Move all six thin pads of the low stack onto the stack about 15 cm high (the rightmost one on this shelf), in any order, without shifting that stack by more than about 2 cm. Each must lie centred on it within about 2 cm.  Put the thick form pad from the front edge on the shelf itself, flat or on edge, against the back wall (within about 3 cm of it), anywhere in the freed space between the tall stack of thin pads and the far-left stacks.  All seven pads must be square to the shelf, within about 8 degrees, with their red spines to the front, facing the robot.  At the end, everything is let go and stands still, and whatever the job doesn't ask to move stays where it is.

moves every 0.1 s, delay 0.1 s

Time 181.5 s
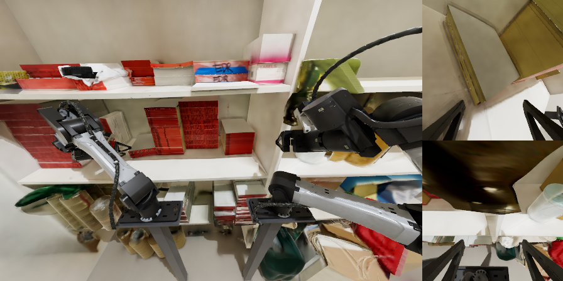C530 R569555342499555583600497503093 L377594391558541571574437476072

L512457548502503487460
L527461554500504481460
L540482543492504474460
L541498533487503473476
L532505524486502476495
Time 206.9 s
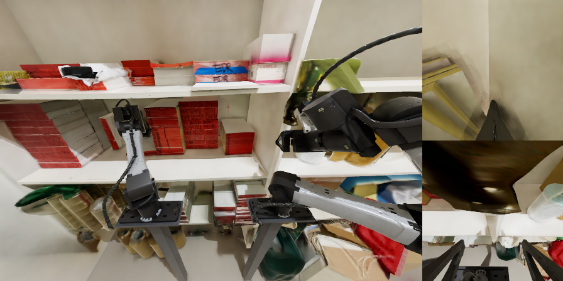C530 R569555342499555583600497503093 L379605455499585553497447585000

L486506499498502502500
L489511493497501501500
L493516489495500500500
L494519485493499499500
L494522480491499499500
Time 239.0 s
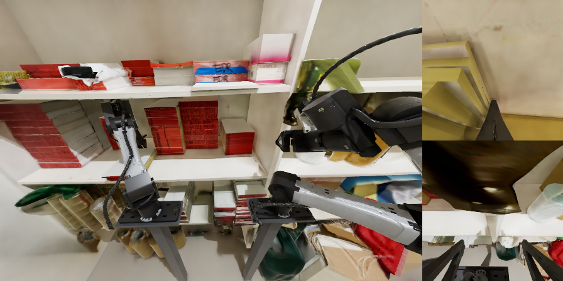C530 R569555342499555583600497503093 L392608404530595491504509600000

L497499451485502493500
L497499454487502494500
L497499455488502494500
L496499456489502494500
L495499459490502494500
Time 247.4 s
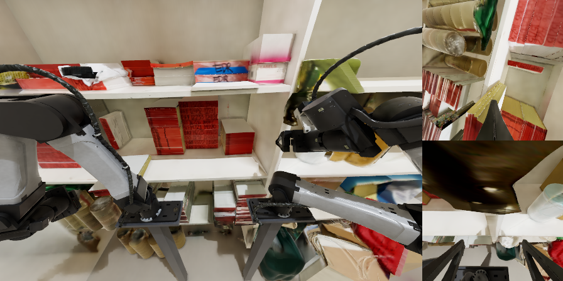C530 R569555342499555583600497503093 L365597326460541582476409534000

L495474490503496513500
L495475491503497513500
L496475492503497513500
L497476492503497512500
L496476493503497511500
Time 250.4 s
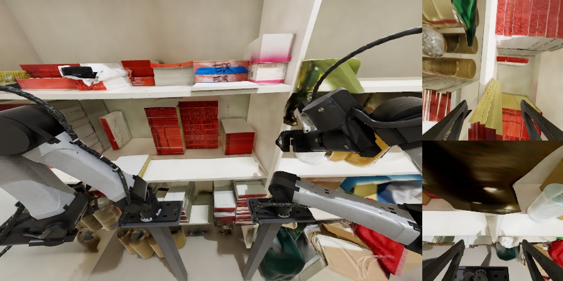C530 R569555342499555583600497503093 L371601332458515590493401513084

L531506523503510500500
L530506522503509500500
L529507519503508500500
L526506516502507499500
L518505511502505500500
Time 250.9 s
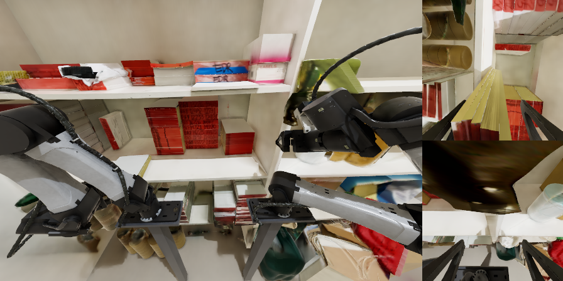C530 R569555342499555583600497503093 L380601339467511594495401510084

L516504510501505500500
L517505510501504499500
L518505511501504499500
L518505510502504498500
L517505510502504498500
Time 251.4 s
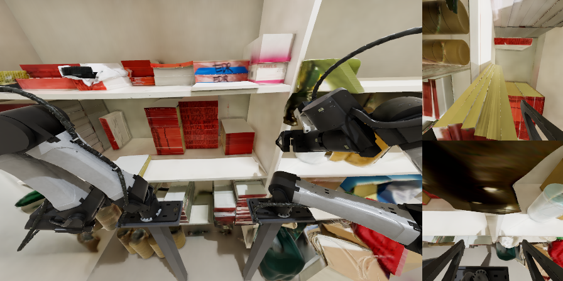C530 R569555342499555583600497503093 L383601342471510595498401510084

L515505509502504498500
L515505508501504497500
L513505506501503497500
L511505505501502497500
L510504504501502498500
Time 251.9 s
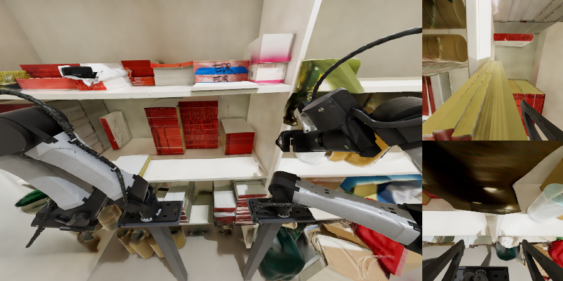C530 R569555342499555583600497503093 L384601343473510596498400509084

L509503504
L509504504501502498500
L509504504
L507504503
L504502501
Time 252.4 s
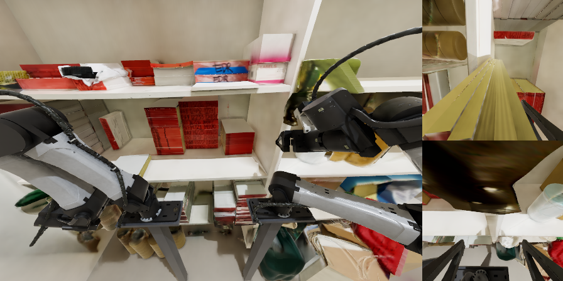C530 R569555342499555583600497503093 L387602344475509596496400508084

hold
hold
hold
hold
hold
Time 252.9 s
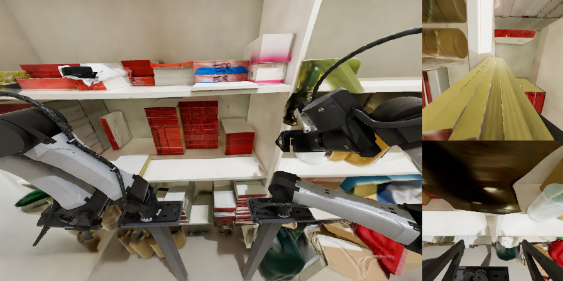C530 R569555342499555583600497503093 L387602344475509596497400508084

hold
hold
hold
hold
L499499500499500500460
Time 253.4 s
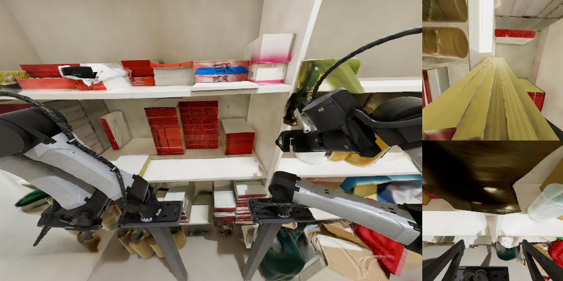C530 R569555342499555583600497503093 L387602344475509596496400508084

L499499500499500500460
L499500500499499501460
L499500500500499500460
L498503500498498499460
L498503499498499499460
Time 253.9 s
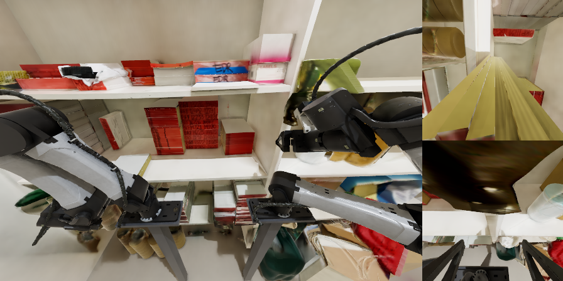C530 R569555342499555583600497503093 L387601345475508597497400507048

L498503499499499499460
L498503499
L498503500
L506492501496501497490
L514480503494502495490
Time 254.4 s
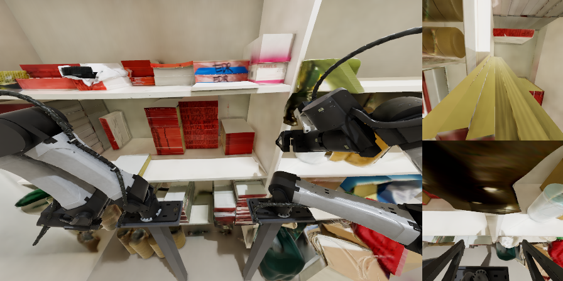C530 R569555342499555583600497503093 L387601345476508597497400507048

R506499498500506501500 L514466503493503498490
R512499495501512501500 L514459504494504500490
R514499494501515501500 L513459504499506502490
R515498493501516502500 L510452505500507505490
R513497493502514502500 L507445506500508508490
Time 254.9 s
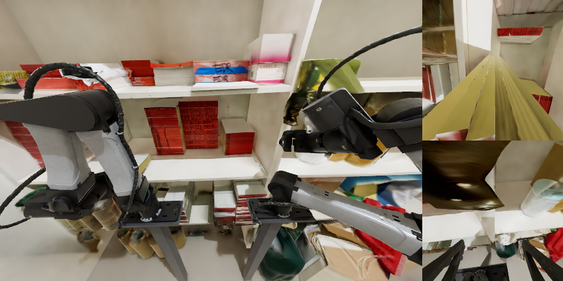C530 R573555340510555583599497489093 L388593344476527593495404526047

R511497493502513502500 L505440507501507510490
R513496492502516502500 L507434511502507511490
R513496491503516503500 L509430514502507509490
R511496492503514503500 L509432516505507508490
R512495490504516503500 L513438517505507507490
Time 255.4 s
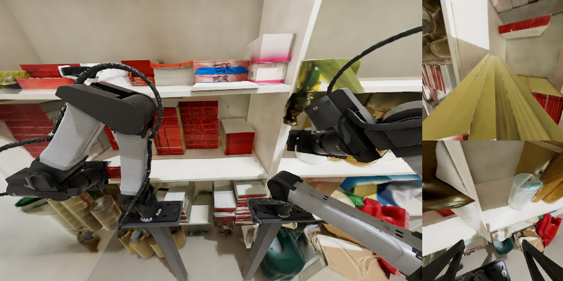C530 R578555337528555579595498468093 L389583345478545587505412547047

R514495487504519503500 L519445518505506505490
R515494484505523503500 L524447520504506505490
R515494483506523503500 L526446522503506506490
R509494489505515502500 L525448519503505506490
R503495496504506502500 L523451517502504507490
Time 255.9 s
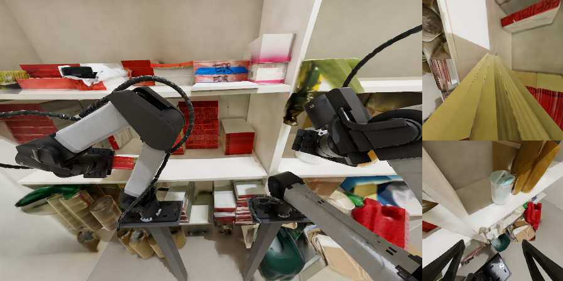C530 R584554330549554568581500442093 L397576347479559578508421561047

R500495500504501502500 L521452515502503508490
R499496501504500501500 L521453515501504510490
R499496501504500501500 L528453512498504510490
R499496501504500501500 L534453509496503511490
R499497501 L529456508498502509490
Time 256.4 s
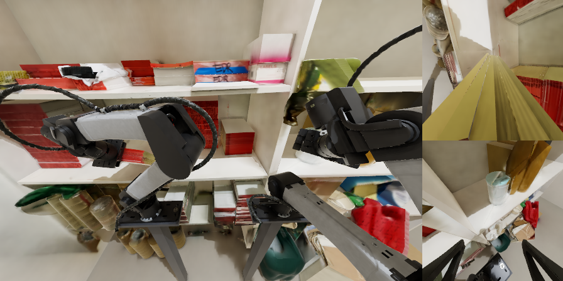C530 R585553330551553568579502439093 L409570349478572566514435575046

R499498500 L530459505500501507490
L530459505501501506490
L517459507505500508490
L519460507508500506490
L518461507510498504490
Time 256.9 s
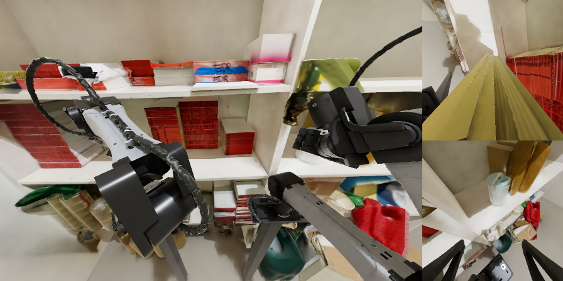C530 R585553330550552569580503439093 L423568347481581555519448583046

L519457510511500506490
L523458511513501503490
L518458514517499501490
L514456518520496501490
L514452525525496499490
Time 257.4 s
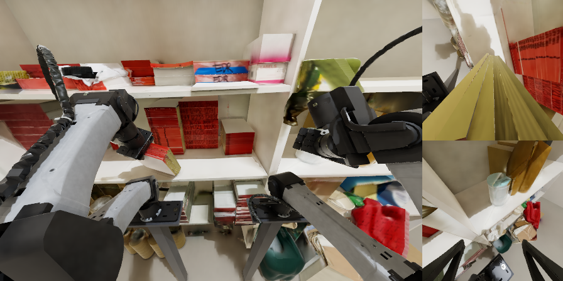C530 R585553330550552569580503440093 L435566345486585551530455584046

L516448530529496498490
L520444537534495494490
L523439542538493491490
L514441540536490490490
L518437543539489486490
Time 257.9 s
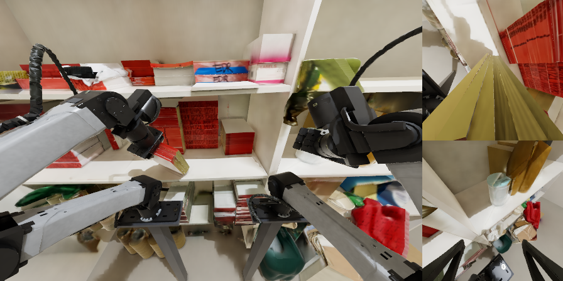C530 R585553330550552569580503440093 L445564347492581559543450575046

L511440540536487485490
L520436542539490484490
L518441539535491483490
L516442537534490484490
L525441536535492481490
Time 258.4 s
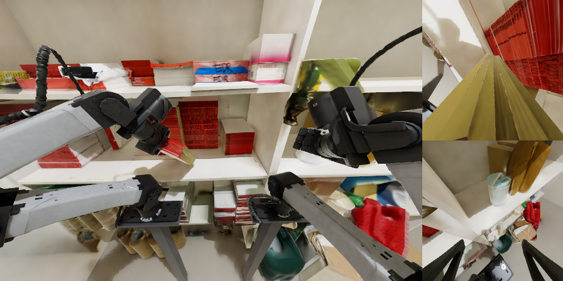C530 R585553330550552569580503440093 L451560352496572569541438567046

L533438537538493479490
L528440534535492479490
L521440532532489477490
L522435530534488474490
L529432530537489473490
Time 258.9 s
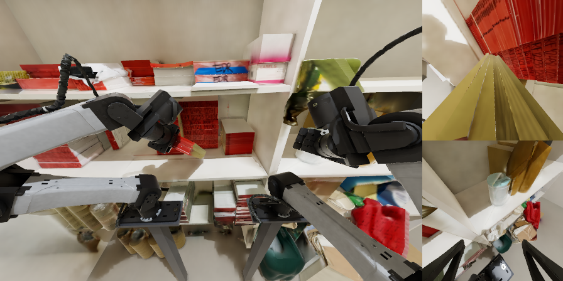C530 R585553330550552569580503440093 L460558355503563577542429556046

L526434527534489474490
L519436525530488473490
L520431523531486470490
L525428522534485469490
L521430520532486470490
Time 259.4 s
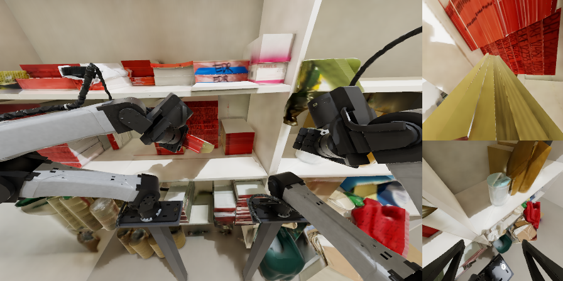C530 R585553330550552569580503440093 L470556358510552585543421544046

L514431519528486468490
L516429518528484466490
L521427517530483466490
L516429516528483468490
L512429514525484466490
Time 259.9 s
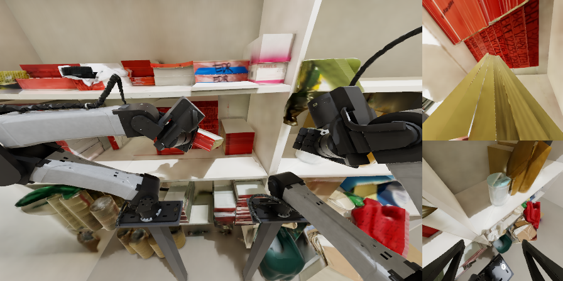C530 R585553330550552569580503440093 L483553359516540590539414532046

L513428511524483465490
L519427510526481465490
L520429510525481466490
L525432507523482464490
L524433507521481463490
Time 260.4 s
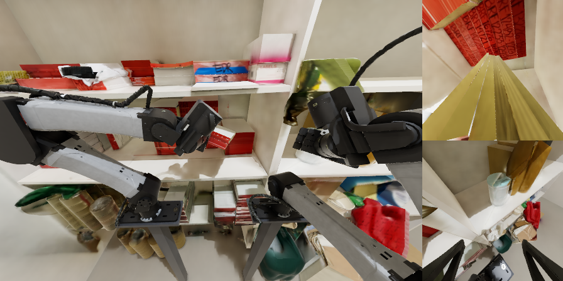C530 R585553330550552569580503440093 L496550359520529594533408521046

L519434507520480464490
L520439507518480466490
L521442508516481466490
L520445509514481466490
L521449512513481467490
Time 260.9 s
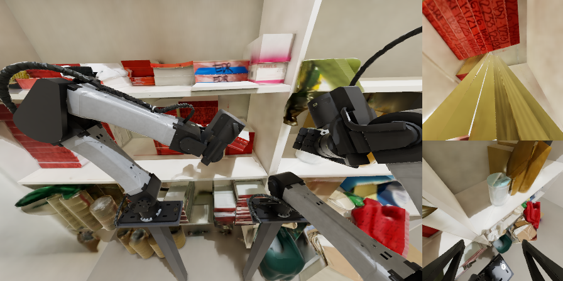C530 R585553330550552569580503440093 L511554360517519597532406512046

L522449514513481466490
L522449516512480464490
L513448514510483465490
L506453517508484468490
L501458518508484471490
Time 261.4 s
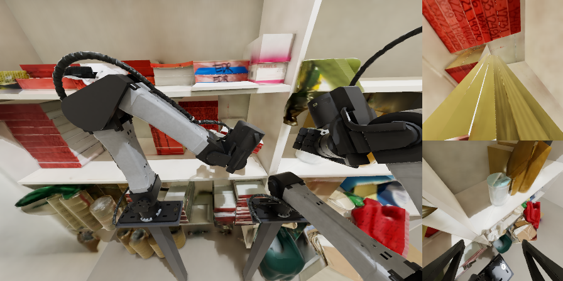C530 R585553330550552569580503440093 L522556362513511599526404507046

L501461520507484473490
L500464520507485476490
L497466518506486479490
L496467516506487480490
L496467513505488482490
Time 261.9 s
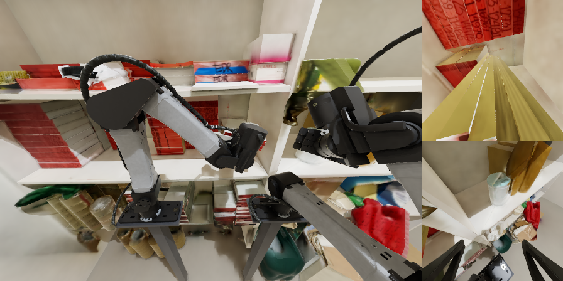C530 R585553330550552569580503440093 L525558366508507599517402506046

L497468511505489483490
L497469512505490484490
L498470511505490484490
L497470510504490484490
L496468509504491485490
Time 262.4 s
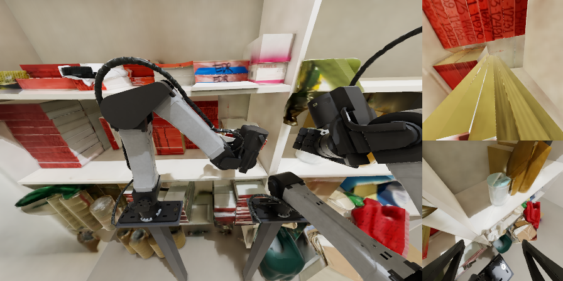C530 R585553330550552569580503440093 L527559368504506600515401505046

L495468508504492486490
L494468507504492486490
L494468507504492486490
L494468507504492486490
L494469506504493485490
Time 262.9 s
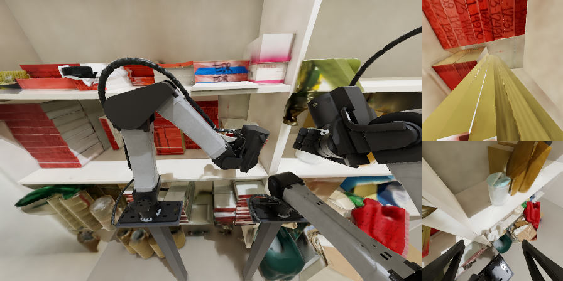C530 R585553330550552569580503440093 L527559369503505600517402505046

L495471503504494484490
L499475500503497484490
L502480498502500485490
L503485498502502488490
L503490498501503491490
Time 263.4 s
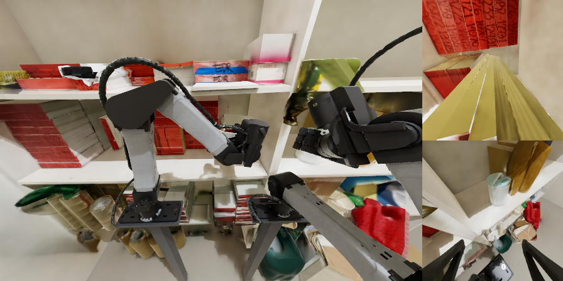C530 R585553330550552569580503440093 L525554371495503600510401503046

L502492498501503493490
L502496498500503497490
L502497499500503498490
hold
L502501500
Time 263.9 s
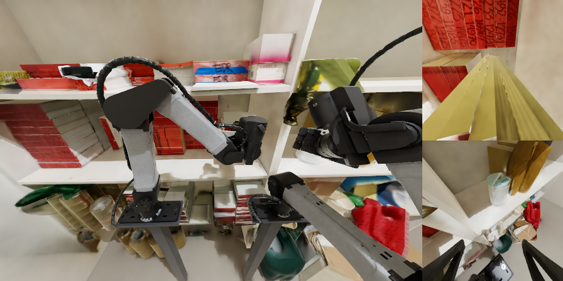C530 R585553330550552569580503440093 L525551371495502600503400502046

L503503500
L503504500
L502504500
L501504500
L500504499
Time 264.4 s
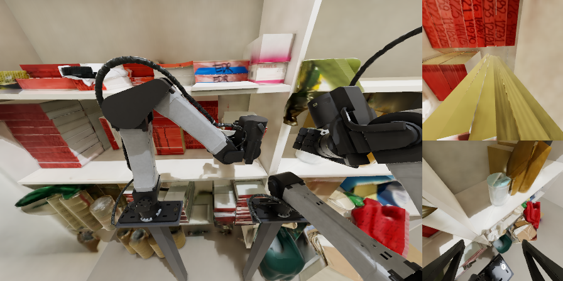C530 R585553330550552569580503440093 L525551371497502600502400502046

L499503500
L499502500
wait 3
L502504508
L505506516500498501490
L509508523
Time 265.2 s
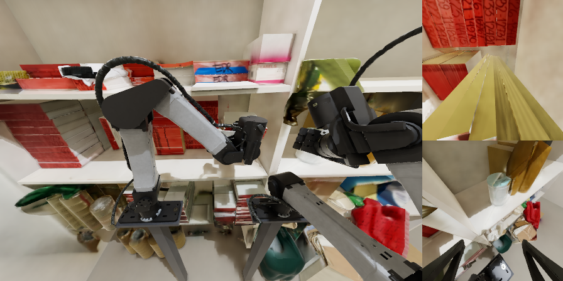C530 R585553330550552569580503440093 L525551371498502600503400502046

L511510529500497501490
L514510532
L516506531500498499490
L516502531
L515500532501498497490
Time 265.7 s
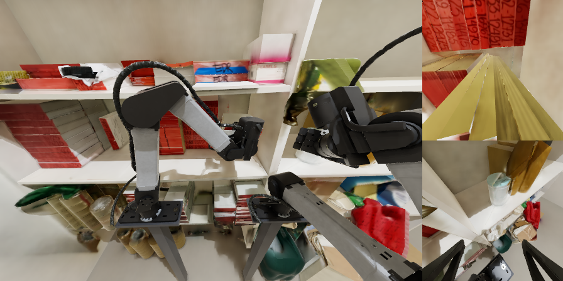C530 R585553330550552569580503440093 L526556382494503600506400504046

L513502532501498497490
L511505531501497498490
L510510523
L510513517
L510514510502500497490
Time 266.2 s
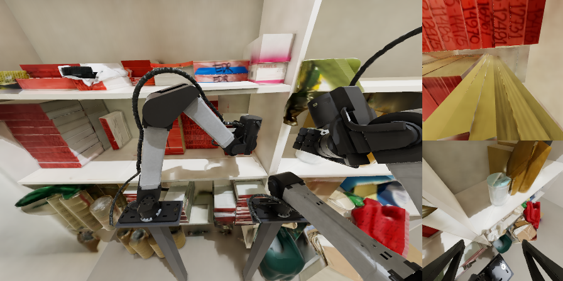C530 R585553330550552569580503440093 L527560391491505599507400505046

L509512507503500495490
L508507505503500495490
L506509505502500497490
L505510504
L504512504
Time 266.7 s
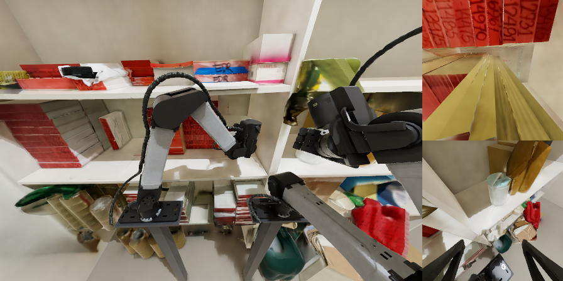C530 R585553330550552569580503440093 L529563392491504600504400504046

L504514504
L504516504
L503518504
L502517503
L502516503
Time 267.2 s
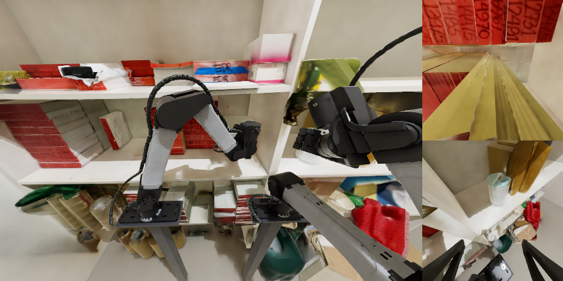C530 R585553330550552569580503440093 L529564392491503600501400503046

L502515503
L502515503
L502515503
L502515503
L501514503
L501513502499500503490
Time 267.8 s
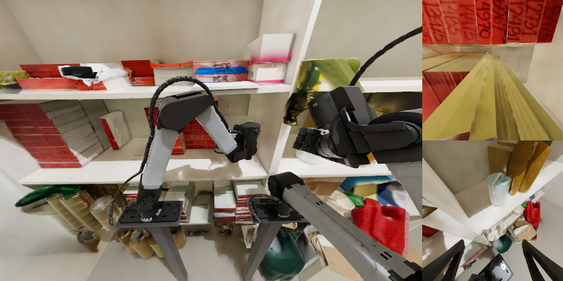C530 R585553330550552569580503440093 L529564392491501600500400501046

L501512502498500504490
L500512502498500504490
L500511502498500504490
L500511502498500504490
L500511502498500504490
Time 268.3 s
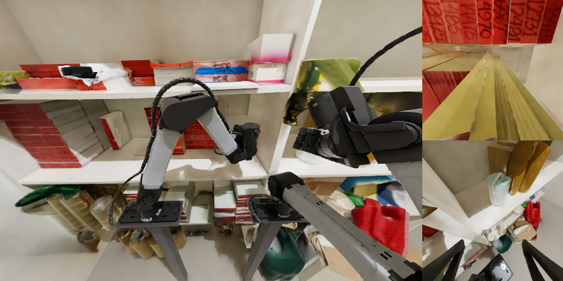C530 R585553330550552569580503440093 L529565393490501600499400501046

L500510501498500504490
L500510501498500504490
L499510501498500504490
L499510501498500504490
L499509501498500504490
L499509501498501504490
L499509501498501504490
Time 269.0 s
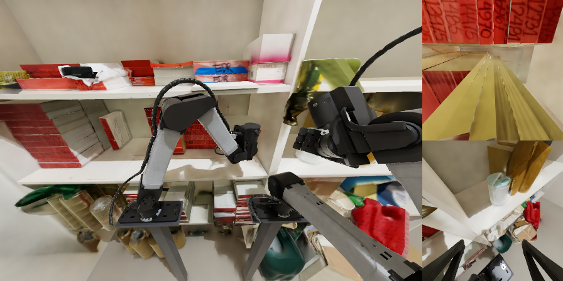C530 R585553330550552569580503440093 L530565393490501599499400501046

L499509500498501503490
L499508500498500503490
L499508500499500503490
L499507500
L499507500
L499507500
L499507500
L499507500
L499507500
L499507500
L499507500
L499507500
L499507500499501503534
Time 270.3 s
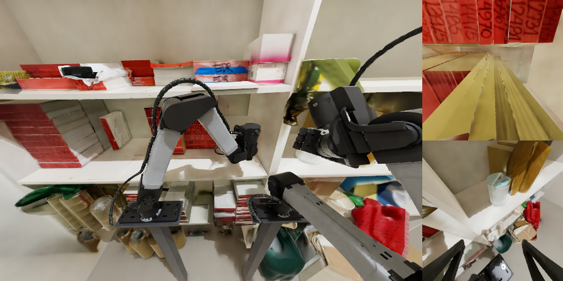C530 R585553330550552569580503440093 L530565393490501599500400501046

L499507500499500503534
L499507500499500503529
L501500495499501504500
L500499494499500505500
L500499494499500505500
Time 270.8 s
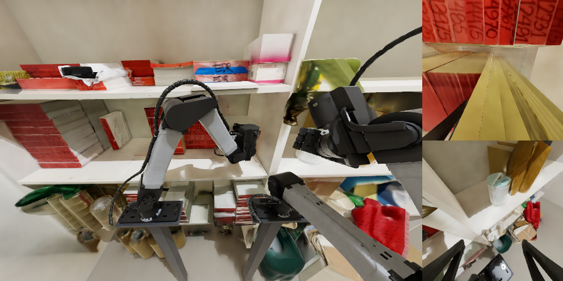C530 R585553330550552569580503440093 L529568394490502599497400502079

L500497495500500505500
L500495497500500503500
L500493499
L500493499
L499493500
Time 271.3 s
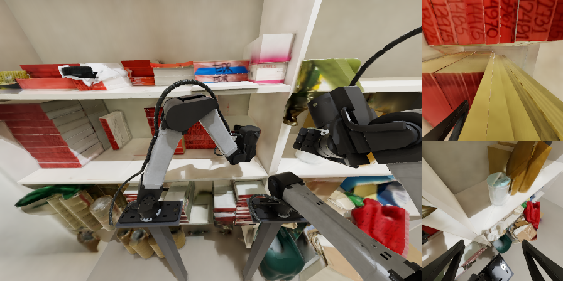C530 R585553330550552569580503440093 L530569393491503600503400503079

L501491485501502499500
L503488471501504499500
L504486459501506499500
L504486468501504497500
L502490470501505498500
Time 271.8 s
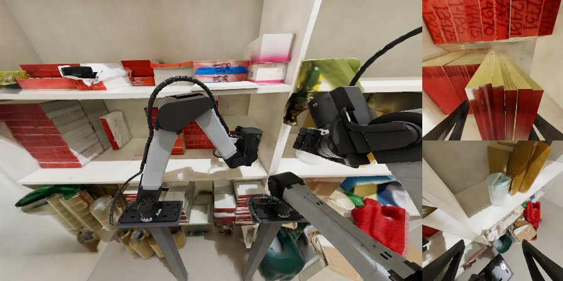C530 R585553330550552569580503440093 L532566382498503600506400503079

L501495468500506501500
L501498461500509503500
L503495469500507500500
L506495470500510501500
L508497469500513504500
